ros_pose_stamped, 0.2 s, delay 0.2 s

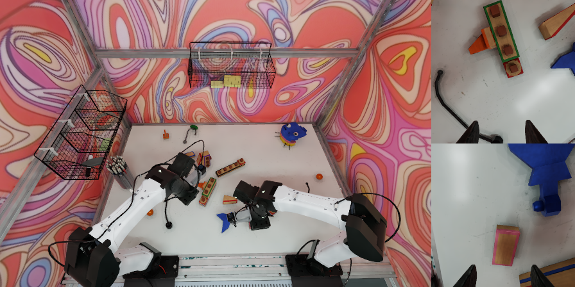R 145 -91 73, 0 1 -100, 99 13 0, 52. L 231 164 146, 24 -21 -95, -68 -73 -1, 45. Camera -116 69 891, 63 -1 -78, -1 -100 0
right_pose: {position: {x: 0.1454, y: -0.0911, z: 0.0732}, orientation: {x: -0.661, y: -0.751, z: -0.004, w: 0.003}}
right_gripper: {position: 0.0521}
left_pose: {position: {x: 0.2310, y: 0.1637, z: 0.1457}, orientation: {x: 0.917, y: -0.363, z: 0.155, w: 0.055}}
left_gripper: {position: 0.0449}

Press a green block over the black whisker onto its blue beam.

right_pose: {position: {x: 0.1491, y: -0.0948, z: 0.0560}, orientation: {x: -0.703, y: -0.711, z: 0.001, w: 0.001}}
right_gripper: {position: 0.0525}
left_pose: {position: {x: 0.2310, y: 0.1636, z: 0.1458}, orientation: {x: 0.917, y: -0.363, z: 0.155, w: 0.055}}
left_gripper: {position: 0.0457}
